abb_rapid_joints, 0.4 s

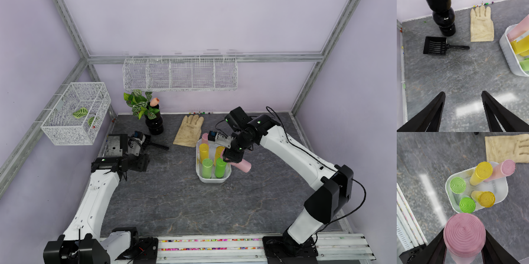R joints 35 97 95 -69 -8 -34, 296 -71 217, 18 30 -94, 93 -35 7, 43. L joints 1 64 54 -42 10 13, 303 287 184, 60 -14 -79, -25 -97 -2, 63. Camera -124 51 872, 64 -1 -77, -1 -100 0
T_ROB_R: MoveAbsJ [34.8,97.3,95.4,-69.4,-8.0,-33.8], vmax, fine, tool0;
T_ROB_R: g_MoveTo 43.2;
T_ROB_L: MoveAbsJ [1.5,64.4,53.5,-42.2,9.7,13.2], vmax, fine, tool0;
T_ROB_L: g_MoveTo 63.2;

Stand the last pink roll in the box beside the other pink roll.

T_ROB_R: MoveAbsJ [24.3,101.4,112.5,-68.1,-28.7,-46.3], vmax, fine, tool0;
T_ROB_R: g_MoveTo 0.0;
T_ROB_L: g_MoveTo 65.6;
